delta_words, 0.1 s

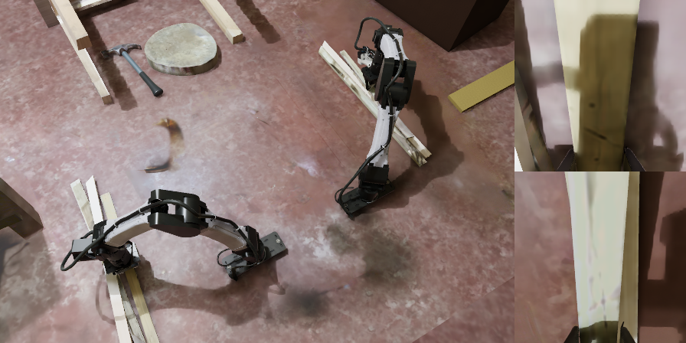R 436 1208 1068, 0 100 1, 91 -1 41, 26. L -402 1278 390, 0 100 0, 90 0 43, 33. Camera 1292, 0 87 50, 100 0 0

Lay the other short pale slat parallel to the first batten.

R right 1 down 2 near 2 tipaway 0 close 26 L left 7 up 28 tipleft 1 close 33
